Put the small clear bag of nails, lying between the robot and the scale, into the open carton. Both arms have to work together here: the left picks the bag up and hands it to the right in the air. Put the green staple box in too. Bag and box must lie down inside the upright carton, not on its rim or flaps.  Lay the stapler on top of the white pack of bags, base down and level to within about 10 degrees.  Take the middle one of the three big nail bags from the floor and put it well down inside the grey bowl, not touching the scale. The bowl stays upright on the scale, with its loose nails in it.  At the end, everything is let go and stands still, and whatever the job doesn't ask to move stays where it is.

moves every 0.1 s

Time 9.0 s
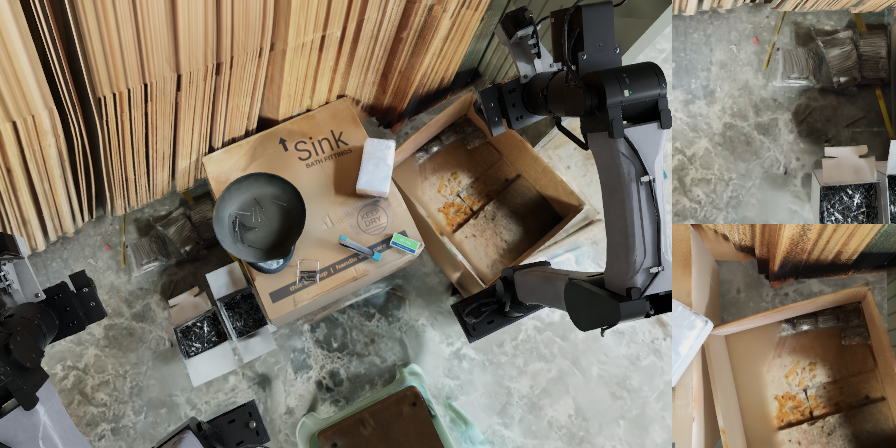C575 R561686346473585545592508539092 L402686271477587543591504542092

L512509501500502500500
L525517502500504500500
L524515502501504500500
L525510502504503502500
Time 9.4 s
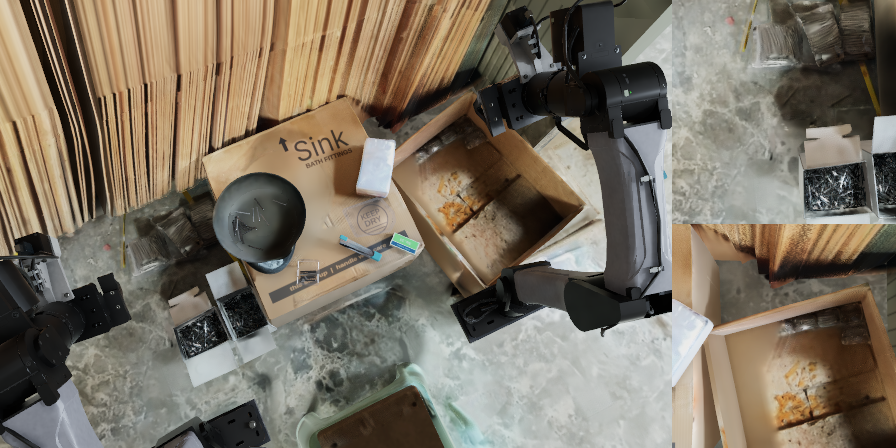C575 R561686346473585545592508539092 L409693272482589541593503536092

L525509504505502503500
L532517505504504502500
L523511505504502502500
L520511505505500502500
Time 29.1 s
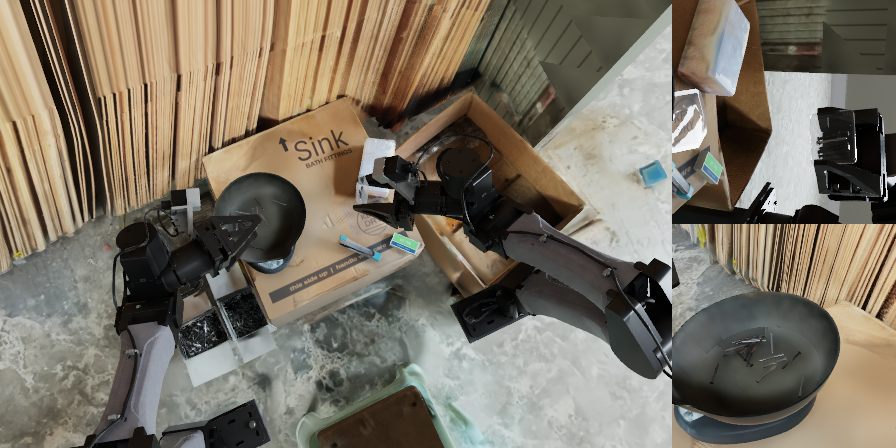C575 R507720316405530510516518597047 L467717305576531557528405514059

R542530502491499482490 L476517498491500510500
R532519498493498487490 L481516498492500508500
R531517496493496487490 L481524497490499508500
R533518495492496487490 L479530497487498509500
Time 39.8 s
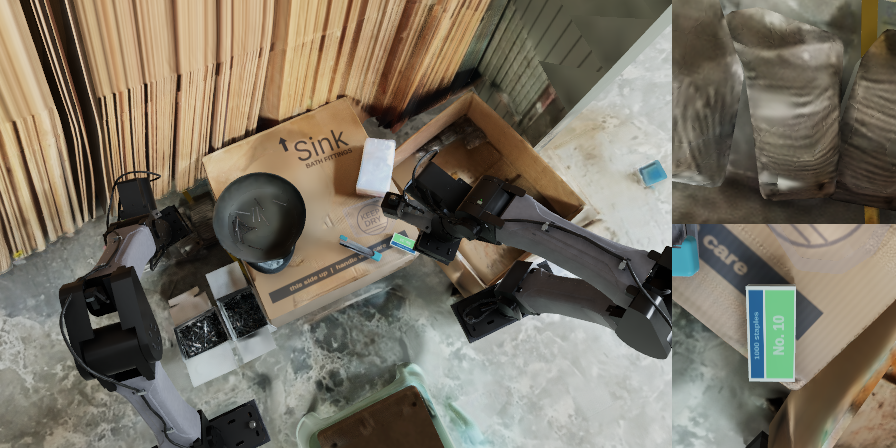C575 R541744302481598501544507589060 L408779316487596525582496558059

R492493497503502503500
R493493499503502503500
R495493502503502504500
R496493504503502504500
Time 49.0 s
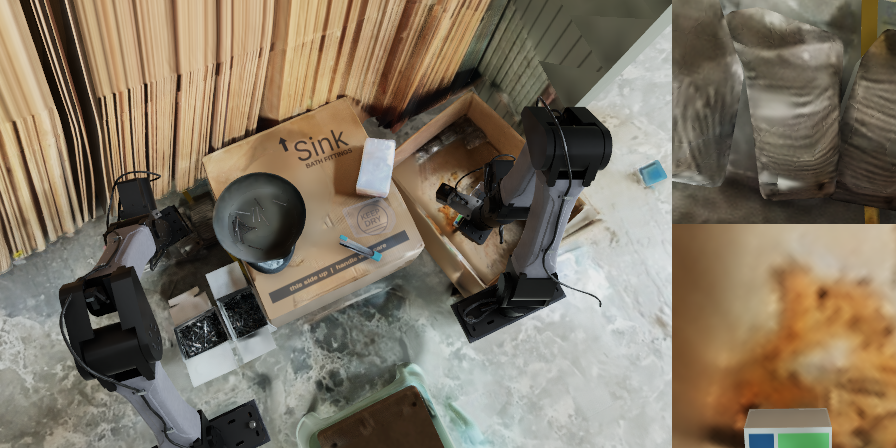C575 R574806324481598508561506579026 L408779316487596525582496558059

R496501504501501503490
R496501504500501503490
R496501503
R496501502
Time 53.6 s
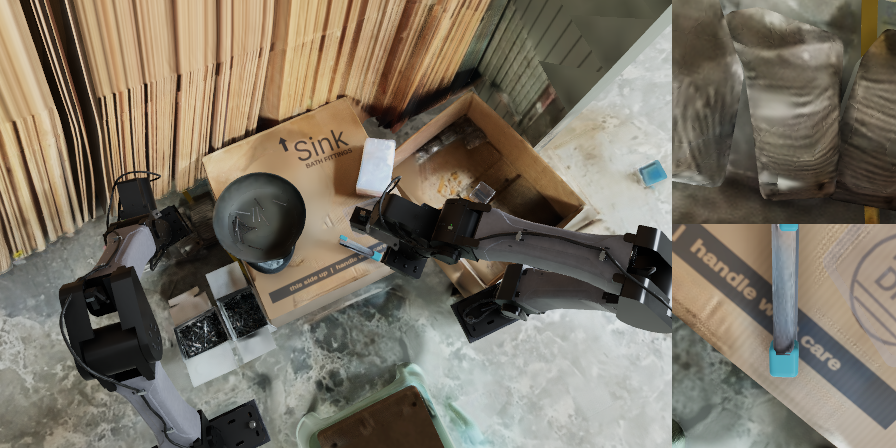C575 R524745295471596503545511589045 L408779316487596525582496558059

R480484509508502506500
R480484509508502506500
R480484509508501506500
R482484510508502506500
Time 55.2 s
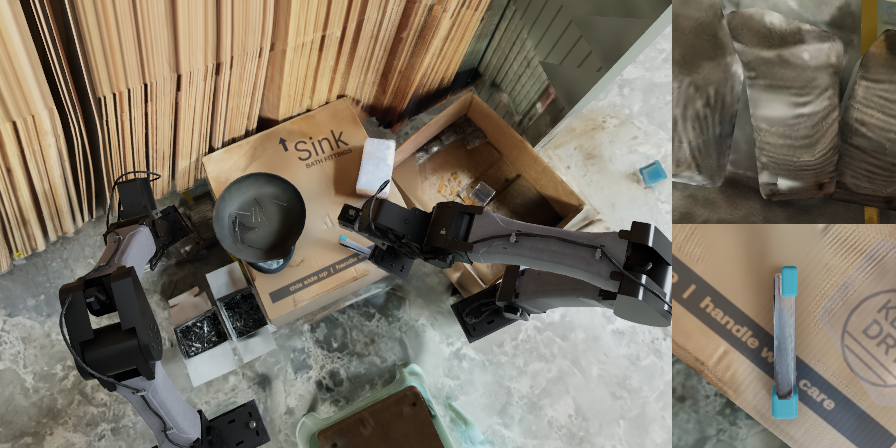C575 R518741297467594510545507589045 L408779316487596525582496558059

hold
hold
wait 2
R496512502
R491524504
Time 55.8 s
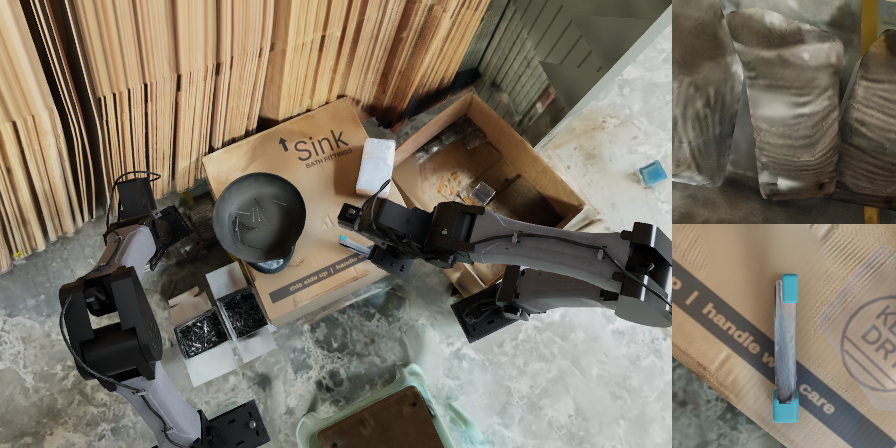C575 R516740297464593511545507589045 L408779316487596525582496558059

R488537505
R491547504498500497500
R493546504498500497500
R493537504
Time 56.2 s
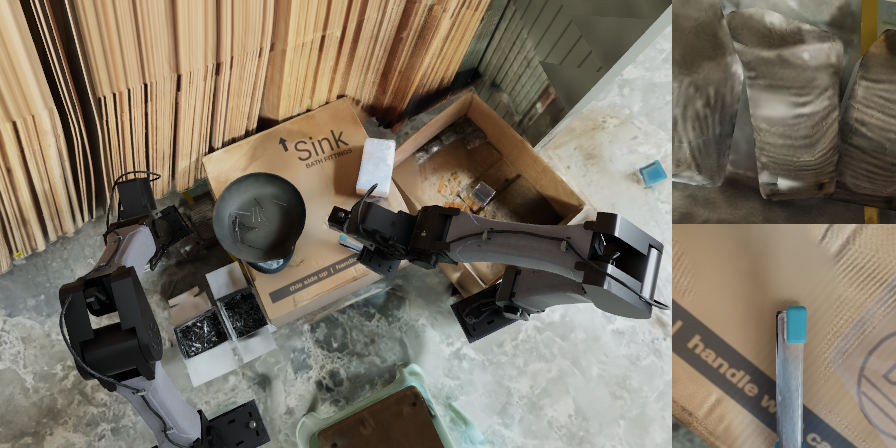C575 R513751299465593511546507589045 L408779316487596525582496558059

R495527502
R497524501
R500524501498499497500
R503526500498499496500
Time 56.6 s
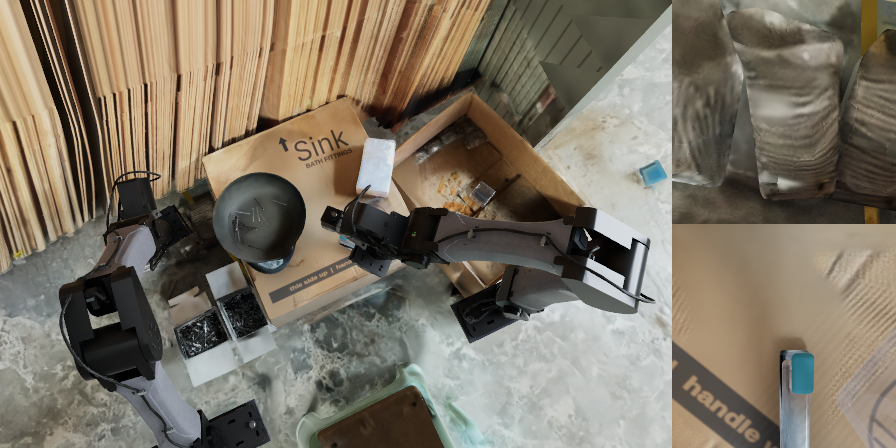C575 R509754300463592512545507589045 L408779316487596525582496558059

R505526499498499496500
R506524499498499496500
R506524499498499496500
R507524499498499495500
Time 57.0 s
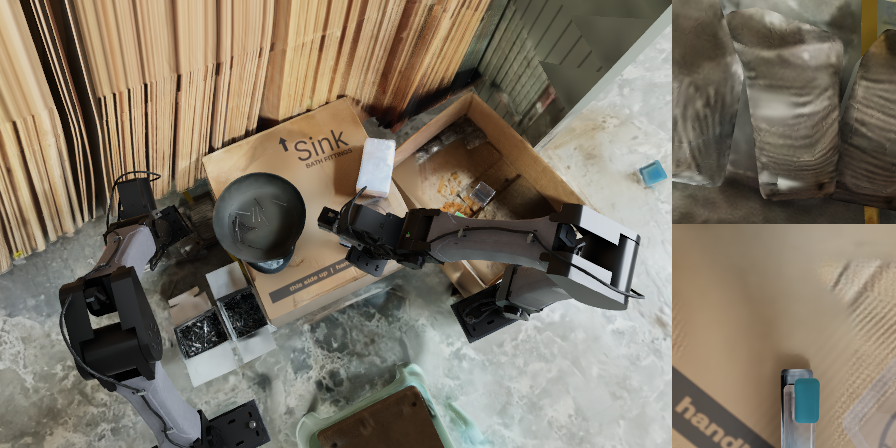C575 R507757300462592512545507589045 L408779316487596525582496558059

R508524498497499495500
R510521498497499495500
R511518498498499495500
R512517497497499495500
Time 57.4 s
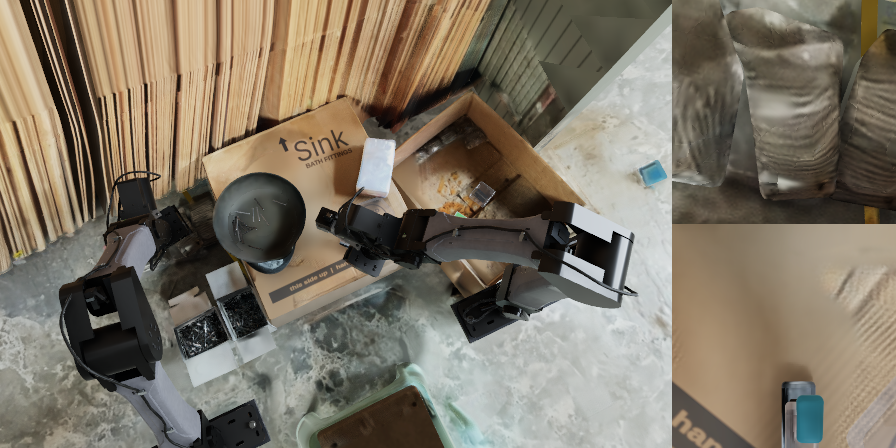C575 R506758301462592512545507589045 L408779316487596525582496558059

R512517497497499495500
R512517497497499495500
R511515497497499495500
R506508498498499497500
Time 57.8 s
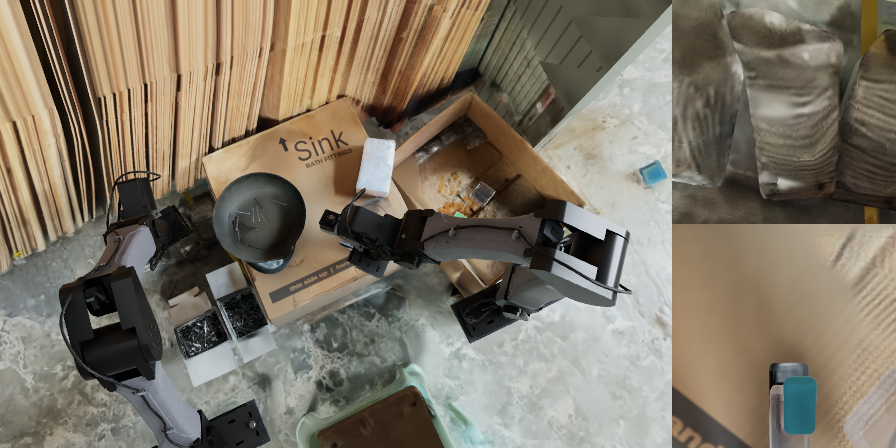C575 R509762301466593511545506589045 L408779316487596525582496558059

R502503498
R501501498
hold
hold
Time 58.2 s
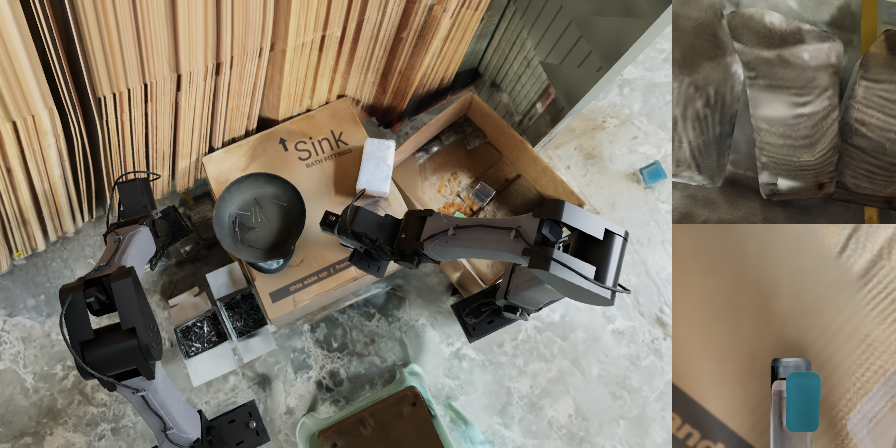C575 R510763300466594510545507589045 L408779316487596525582496558059

hold
hold
R500500500500501500460
R500500500500501500460
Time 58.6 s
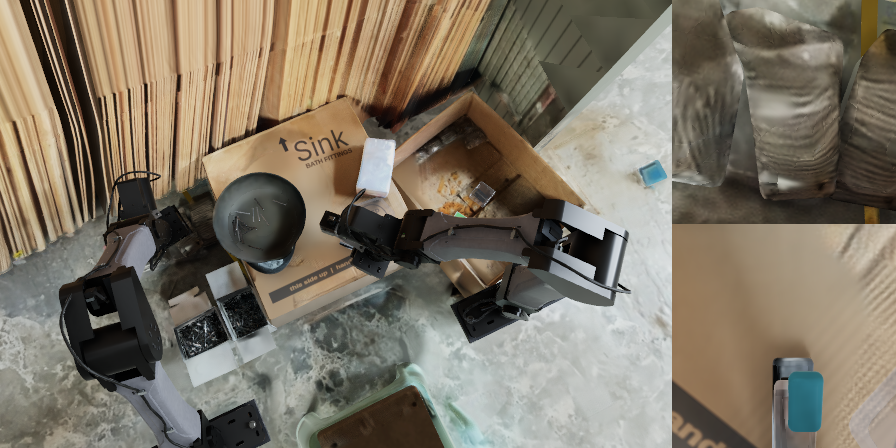C575 R510763300466594510545507589018 L408779316487596525582496558059

R500500500500501500476
R500500500500501500489
R500499500500501500489
R500499500500500500489
R500487503500505500490
R501474506500510500490
R502461512500517500490
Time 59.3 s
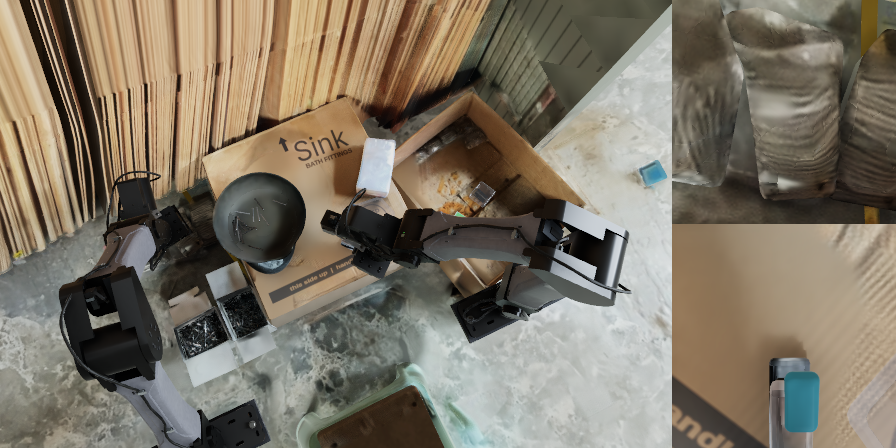C575 R510761300468594509548508587012 L408779316487596525582496558059

R501449519501522501490
R503450527503526501490
R509458530503528499490
R515470532502529497490
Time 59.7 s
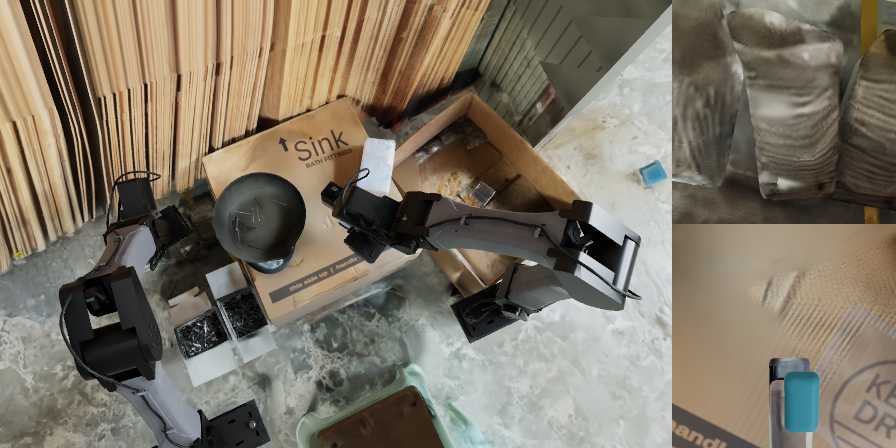C575 R509749307468593516566510575012 L408779316487596525582496558059

R516475534502529497490
R515480537502529498490
R513484539502529498490
R513490539502528497490
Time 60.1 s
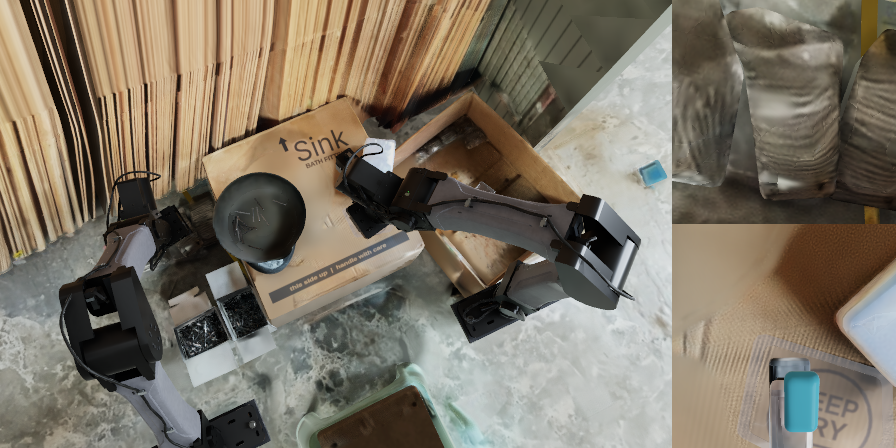C575 R512745318474594523584510554012 L408779316487596525582496558059

R513492539502528497490
R513491540502528497490
R512490538503527497490
R510490529503520497490
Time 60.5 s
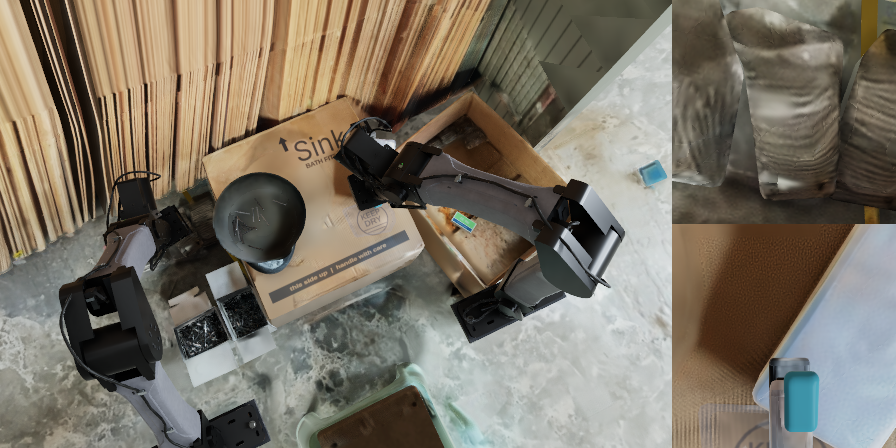C575 R514744330481594529595510531012 L408779316487596525582496558059

R509491524503517497490
R510491521503516497490
R509491522503515497490
R509492521503514497490
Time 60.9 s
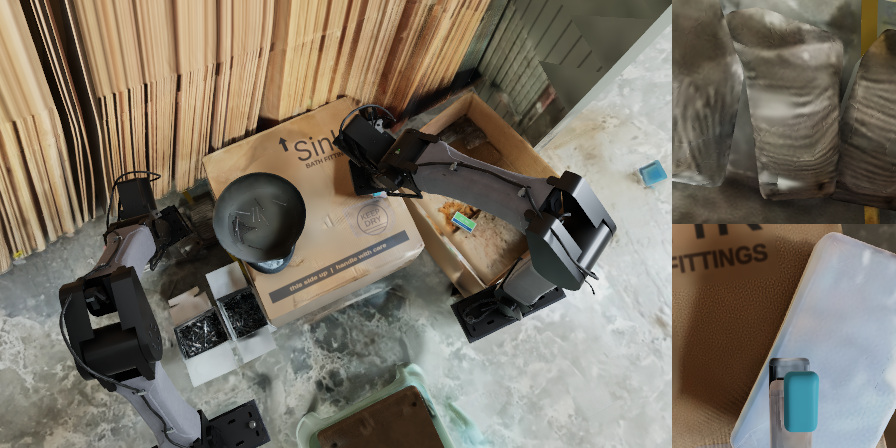C575 R515744336485594531598510518012 L408779316487596525582496558059

R508492517503511497490
R508492515502510497490
R508492514502509496490
R507492515502510496490
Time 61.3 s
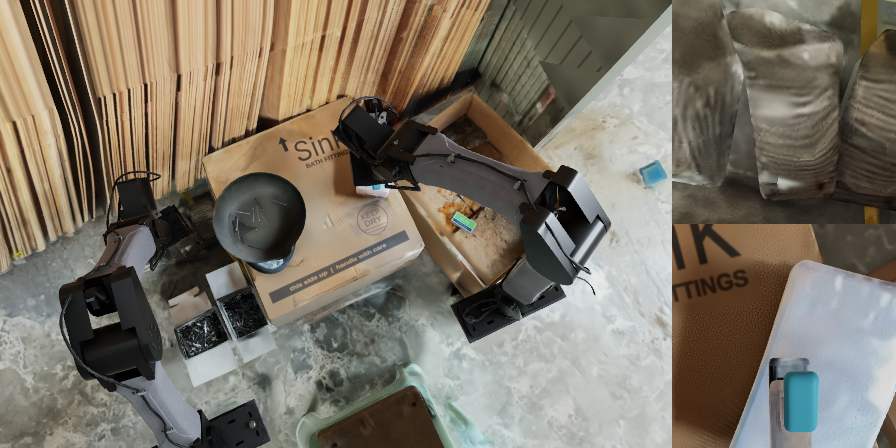C575 R516744339487594532599510510012 L408779316487596525582496558059

R508492515503510496490
R508493512503508496490
R508493510503506496490
R507492508503505496490
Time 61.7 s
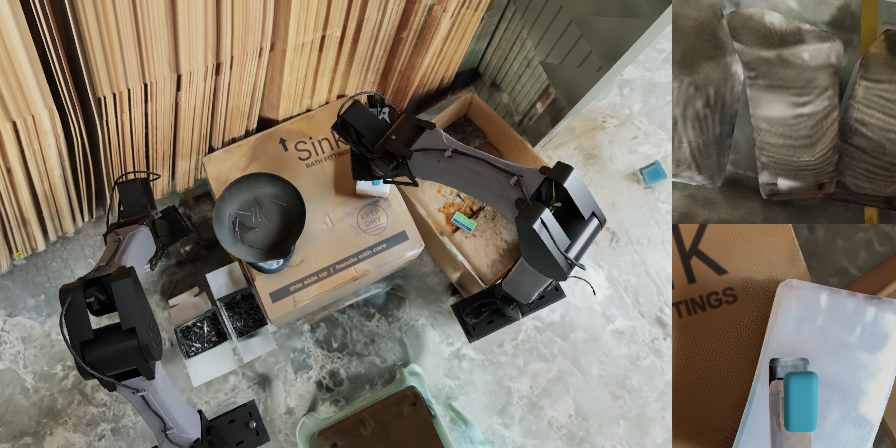C575 R516744341489594532599510505012 L408779316487596525582496558059

R506492507503504497490
R506492507503503497490
R506493507502503497490
R505494506502503497490
